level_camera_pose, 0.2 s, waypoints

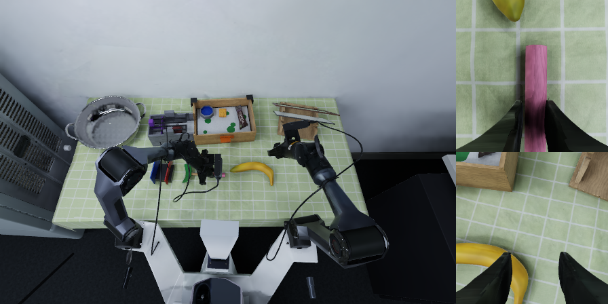R 212 769 420, -11 85 52, 97 -1 22, 35. L -49 913 375, 38 93 -2, -2 -1 -100, 17. Camera 938, 2 89 46, 100 -2 0
R553692355489585552597499522035 L488728344538593498498499400017

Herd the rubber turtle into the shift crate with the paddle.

R553692355489585552597499523036 L488728344538593498498499400036
